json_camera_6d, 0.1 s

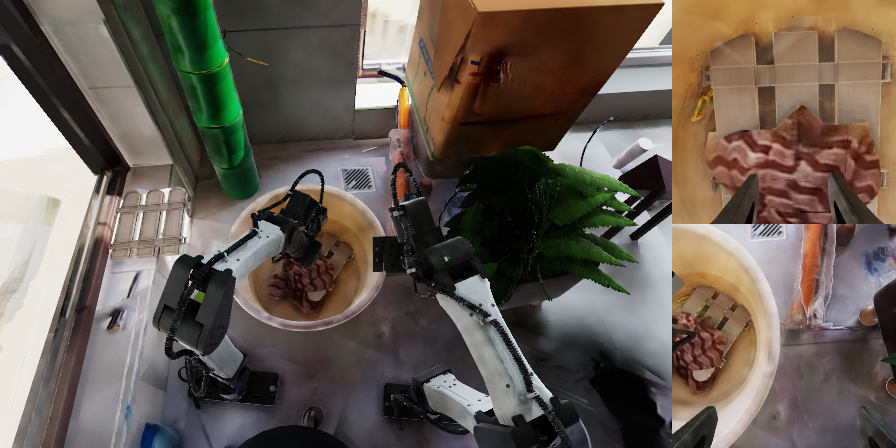R 138 56 797, -3 -2 100, 100 -1 3, 94. L -74 77 996, 19 28 94, 85 42 -30, 46. Camera 961, 1 -54 -84
{"right": {"position": [0.138, 0.056, 0.797], "rotation": [-0.012, -1.000, -0.019, 1.000, -0.013, 0.028], "gripper": 0.094}, "left": {"position": [-0.074, 0.077, 0.996], "rotation": [0.484, -0.860, 0.161, 0.854, 0.425, -0.299], "gripper": 0.046}}

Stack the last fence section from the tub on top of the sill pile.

{"right": {"position": [0.138, 0.056, 0.797], "rotation": [-0.011, -1.000, -0.020, 1.000, -0.012, 0.029], "gripper": 0.094}, "left": {"position": [-0.072, 0.086, 1.007], "rotation": [0.478, -0.861, 0.175, 0.864, 0.425, -0.270], "gripper": 0.046}}
